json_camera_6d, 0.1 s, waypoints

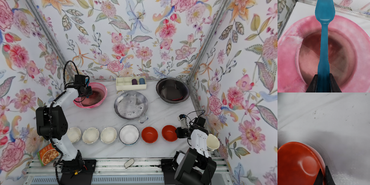R 267 271 838, -31 20 93, 95 5 30, 6. L -406 0 943, -16 7 98, 96 -20 17, 19. Camera 872, 0 -64 -77
{"right": {"position": [0.267, 0.271, 0.838], "rotation": [-0.012, -0.979, 0.205, 0.951, 0.052, 0.304], "gripper": 0.006}, "left": {"position": [-0.406, 0.000, 0.943], "rotation": [-0.211, -0.977, 0.035, 0.964, -0.202, 0.173], "gripper": 0.019}}

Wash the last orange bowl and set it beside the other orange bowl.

{"right": {"position": [0.254, 0.288, 0.838], "rotation": [0.009, -0.968, 0.251, 0.930, 0.100, 0.353], "gripper": 0.000}, "left": {"position": [-0.406, 0.000, 0.943], "rotation": [-0.213, -0.976, 0.041, 0.964, -0.204, 0.169], "gripper": 0.000}}
